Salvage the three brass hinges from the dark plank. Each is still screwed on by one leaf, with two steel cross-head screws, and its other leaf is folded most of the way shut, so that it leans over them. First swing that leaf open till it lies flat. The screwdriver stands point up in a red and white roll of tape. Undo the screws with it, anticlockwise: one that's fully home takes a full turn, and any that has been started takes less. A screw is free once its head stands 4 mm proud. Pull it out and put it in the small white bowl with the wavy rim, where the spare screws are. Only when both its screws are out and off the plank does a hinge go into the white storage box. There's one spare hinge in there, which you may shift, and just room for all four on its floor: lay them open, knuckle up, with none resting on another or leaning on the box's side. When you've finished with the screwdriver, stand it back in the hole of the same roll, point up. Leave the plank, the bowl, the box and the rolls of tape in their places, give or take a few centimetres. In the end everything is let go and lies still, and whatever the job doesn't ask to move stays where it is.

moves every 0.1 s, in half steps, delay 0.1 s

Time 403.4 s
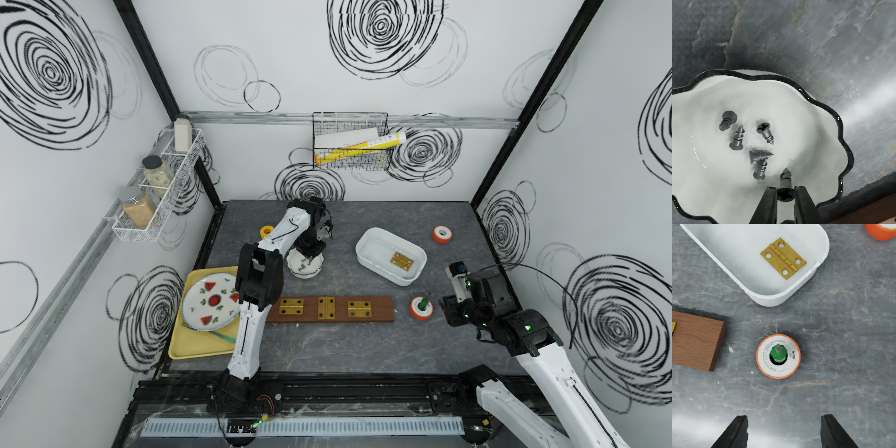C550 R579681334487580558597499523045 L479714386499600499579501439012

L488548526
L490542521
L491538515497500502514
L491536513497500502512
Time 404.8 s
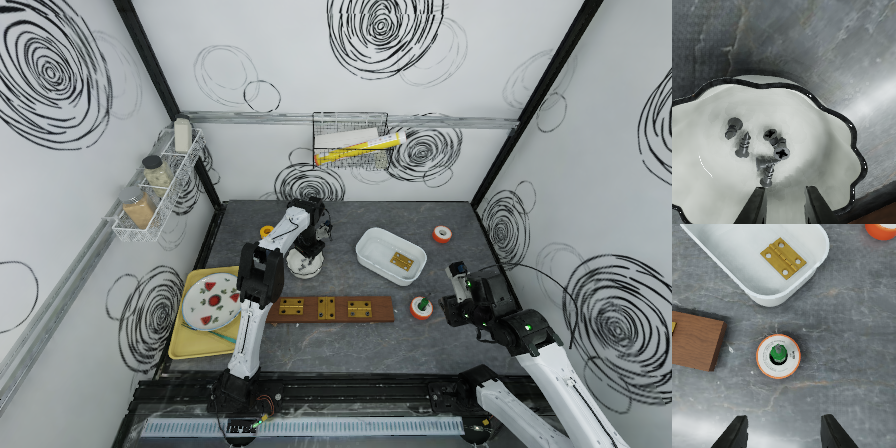C550 R579681334487580558597499523045 L479713386498600499578501437024

L513490432499534503500
L516504444503536501500
L514518444503538501500
L506522451501532502500
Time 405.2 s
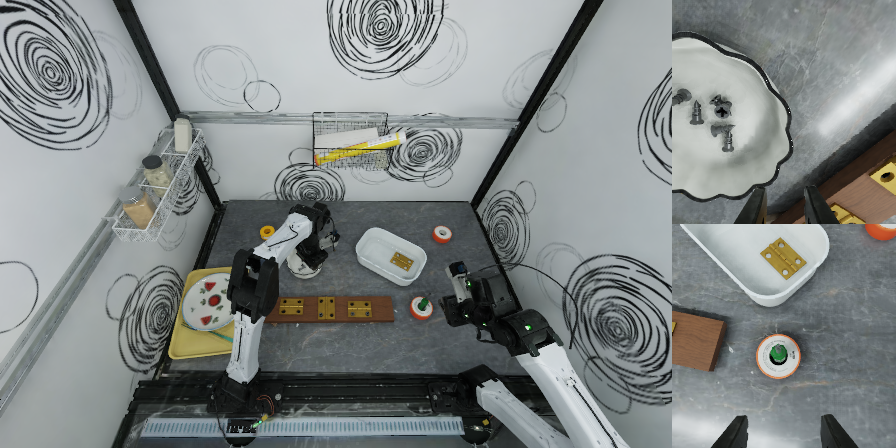C550 R579681334487580558597499523045 L482709373498600499566500425024

L514512448503536501500
L520508447506542498500
L513512454504534500500
L515512445503538501500
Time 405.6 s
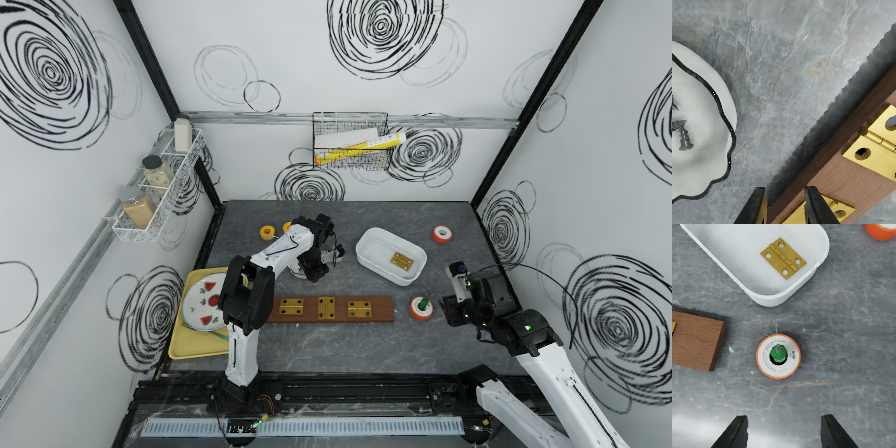C550 R579681334487580558597499523045 L484710363498600498552500414024

L515512443503540501500
L511516450501534502500
L514514444501536502500
L513514446503536501500
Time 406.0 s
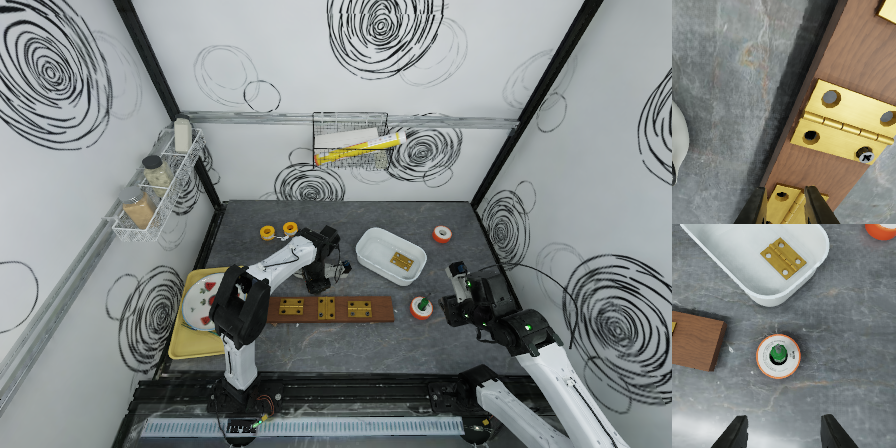C550 R579681334487580558597499523045 L487710353498600499536500407024

L508516450501532502500
L510520456501530502500
L506524468503526501500
L504530469501524502500
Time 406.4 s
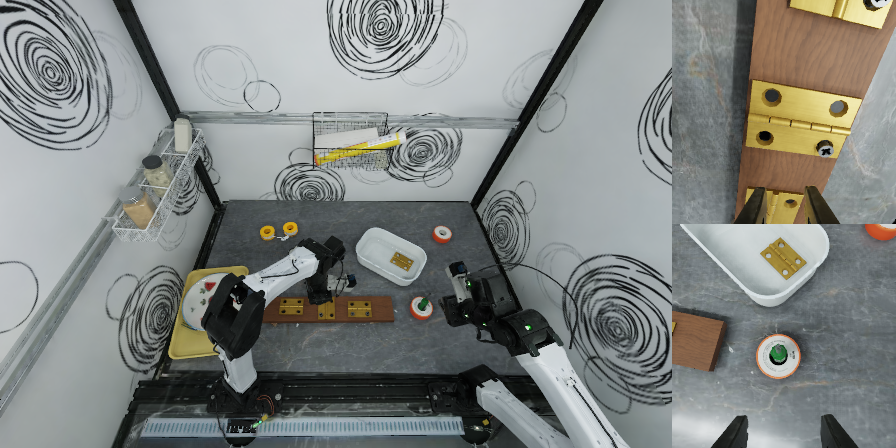C550 R579681334487580558597499523045 L490710345498600500521500402024

L503528475501522502500
L504522483503518501500
L503522486503516501500
L501522487503514501500
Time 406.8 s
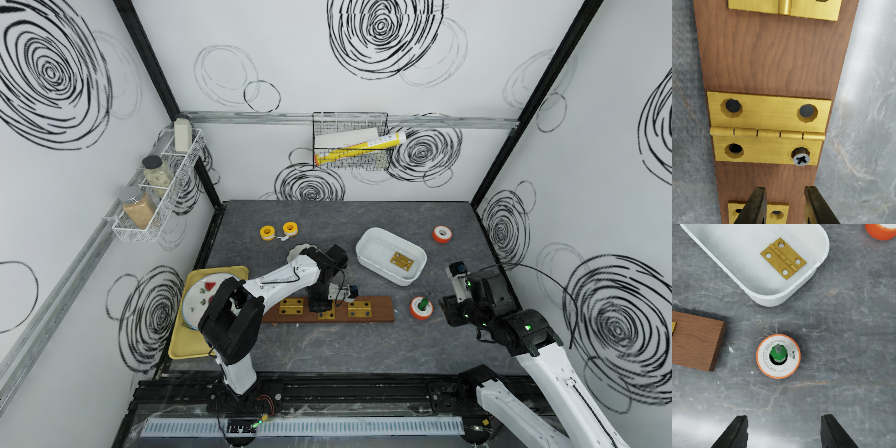C550 R579681334487580558597499523045 L491713340498600500512500401024

L499524487501512502500
L499524487501512502500
L500522488501512502500
L498518494501510502500
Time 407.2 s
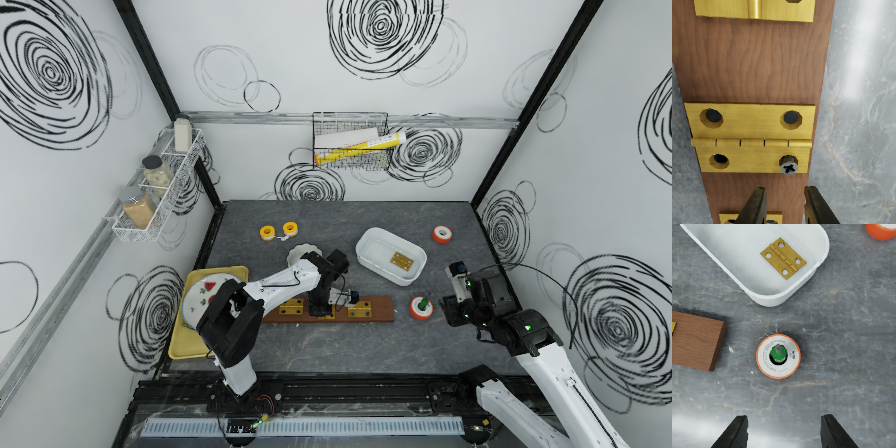C550 R579681334487580558597499523045 L491714338499600500507500400024

L498516497501506502500
L494514499
L494514499
L493514497
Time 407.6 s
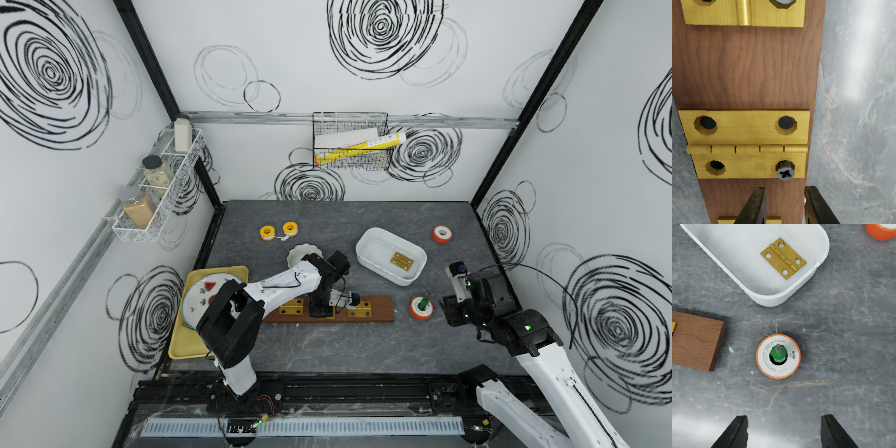C550 R579681334487580558597499523045 L492715337499600501505501400024

L493514497
L493514497
L493514497
L493514497
L494510499
L498506501
hold
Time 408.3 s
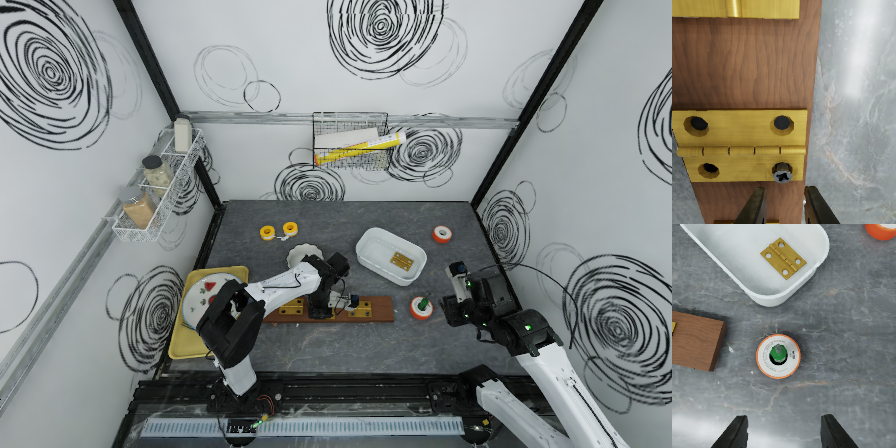C550 R579681334487580558597499523045 L491716337498600500504500400024

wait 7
L497506499
L497508499
L497514499
L499516503
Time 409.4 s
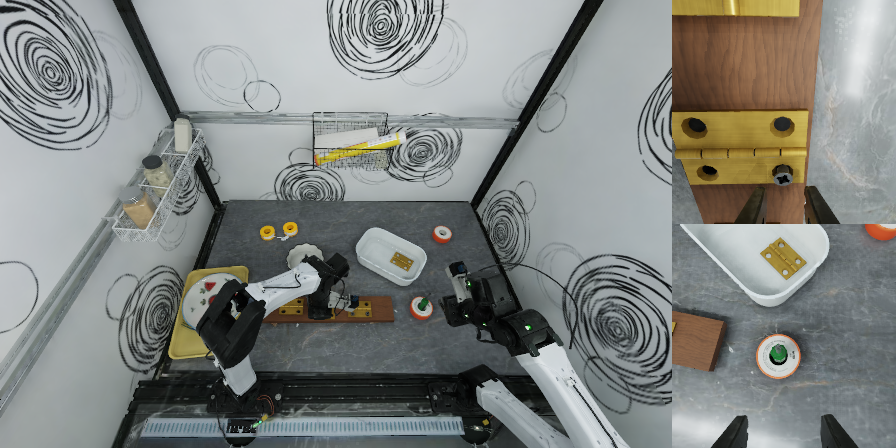C550 R579681334487580558597499523045 L491717337498600501504501400024

L499520503
L500522504
L499520503
L500518504
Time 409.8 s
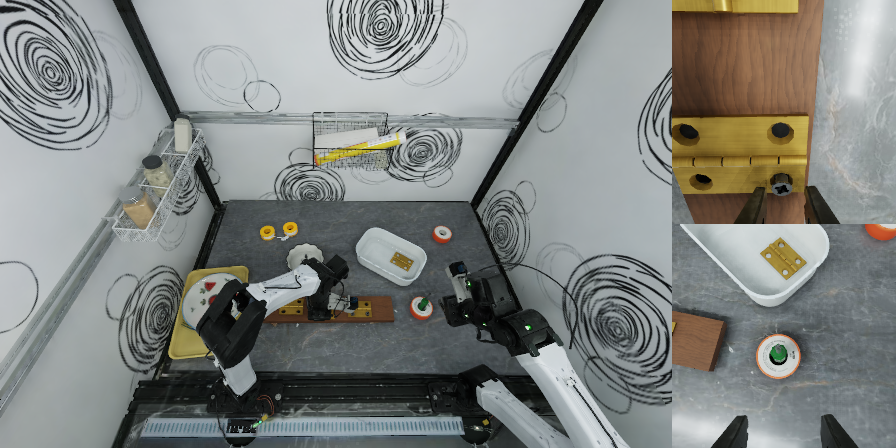C550 R579681334487580558597499523045 L491719337498600501503501400024

L499514503498500501495
L499514503498500501495
L498514501497500502495
L498512501497500502495
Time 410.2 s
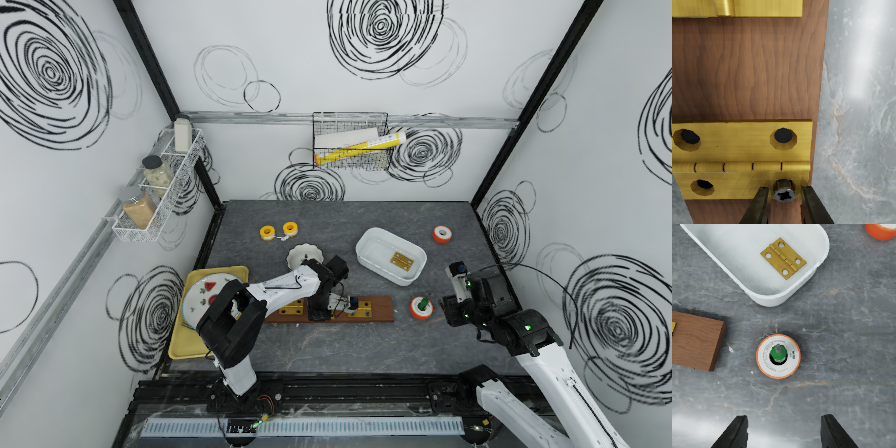C550 R579681334487580558597499523045 L491719337499600502503502400019

L497512499497498502495
L497512499497498502495
L497512499497498502495
L497510499497498502495
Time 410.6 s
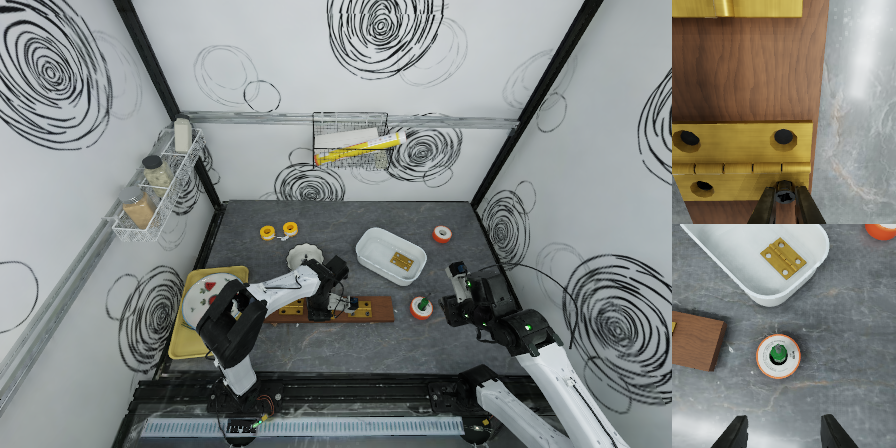C550 R579681334487580558597499523045 L491720337499600502503502400013

L497510499497498502495
L497510499497498502495
L497510499497498502495
L497504499497482502509
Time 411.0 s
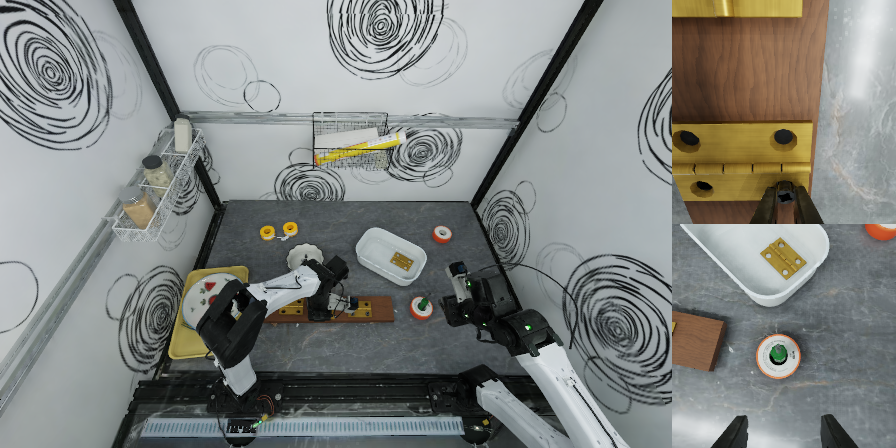C550 R579681334487580558597499523045 L491720337499600502503502400012

L499498498497466502500
L499496498497452502500
L499494498497444502500
L497490499497438502500
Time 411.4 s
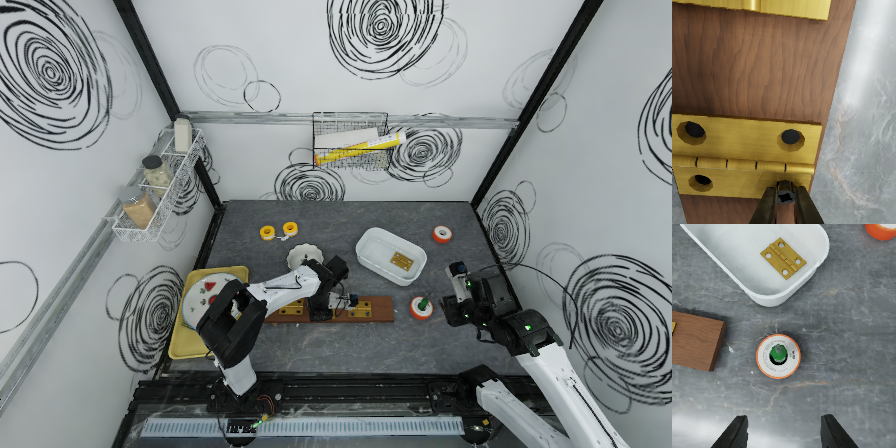C550 R579681334487580558597499523045 L491720337499600502516502401012

L497488499497436502500
L497486499497436502500
L497484499497436502500
L497478499497436502500
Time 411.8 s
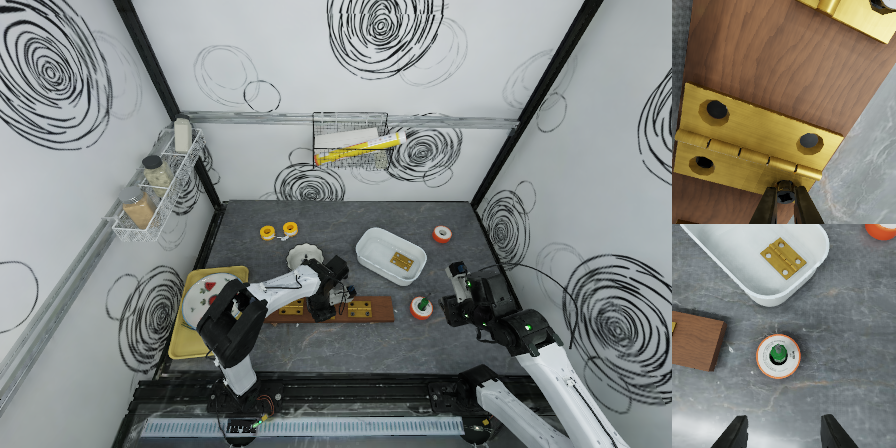C550 R579681334487580558597499523045 L491719337499600501544502410012

L497474499498436501500
L497468499498436501500
L497464499498436501500
L497466499498454501500
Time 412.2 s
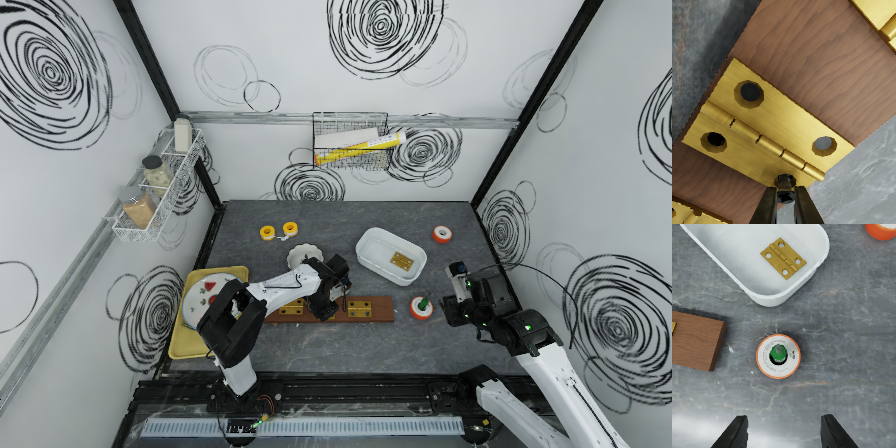C550 R579681334487580558597499523045 L491718337498600500568502426012

L500472500500470500500
L501478502502484499500
L502480503502490499500
L502480503502494499500
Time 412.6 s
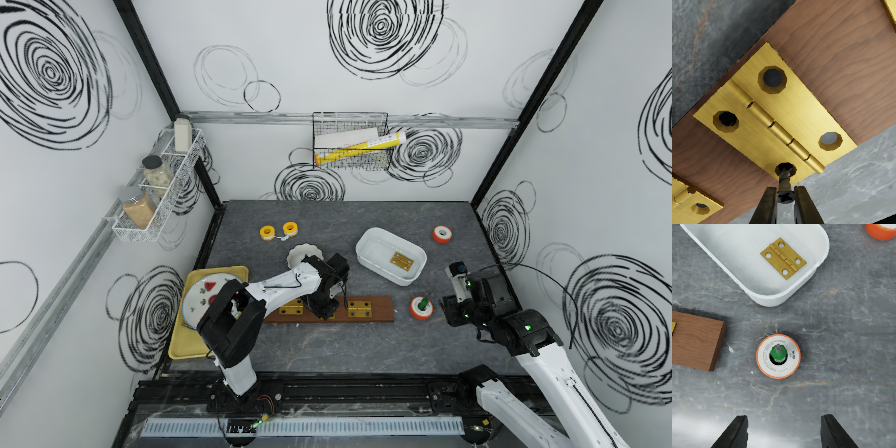C550 R579681334487580558597499523045 L490717337496600498578502437012

L502480503
L502480503
L502480503
L502480503
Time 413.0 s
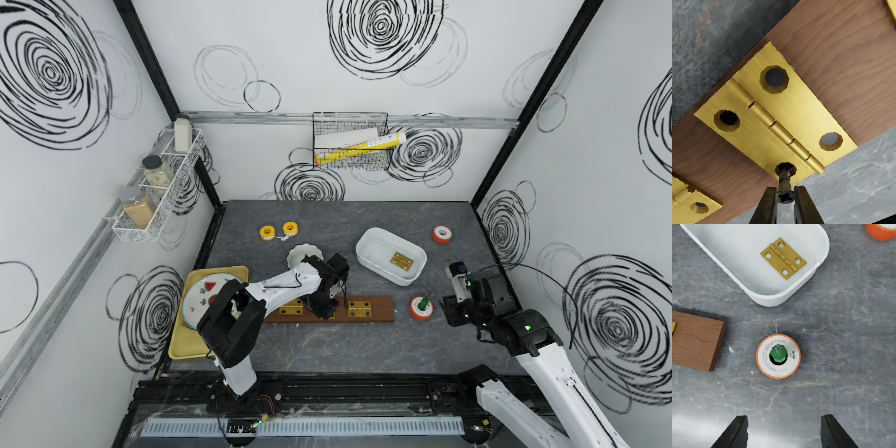C550 R579681334487580558597499523045 L490717337496600498578502438012

L503482505
L502486503
L502490503
L501492502
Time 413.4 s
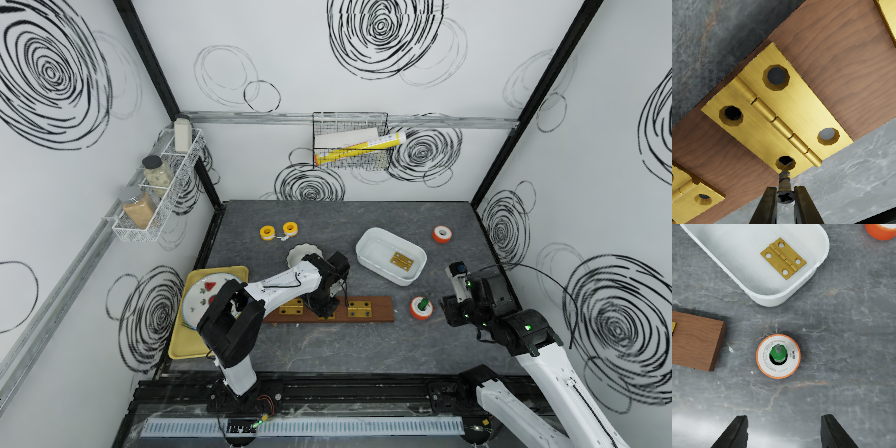C550 R579681334487580558597499523045 L490715337496600498579502438012

L502492503
L503494505
L503492505
L503492505
L505492504
L505492504
L503494505
L503494505
L503494505
L505492504
L505494504
L505494504
L503484508
L502474511
L493462533
